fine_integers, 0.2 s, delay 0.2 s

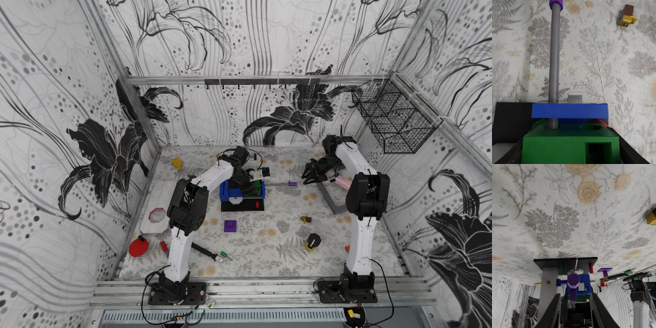R 420 -212 126, -7 57 -82, -100 -4 6, 32. L 394 9 96, 1 -59 -81, -100 -2 1, 66. Camera -129 58 895, 64 0 -77, -1 -100 -1
41989,-21177,12556,-19122,18759,6664,3195,39405,890,9647,18795,-18331,6073,6588

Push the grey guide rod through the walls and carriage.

42147,-20085,13159,-18933,18365,6499,3238,39405,892,9646,18786,-18327,6079,2482
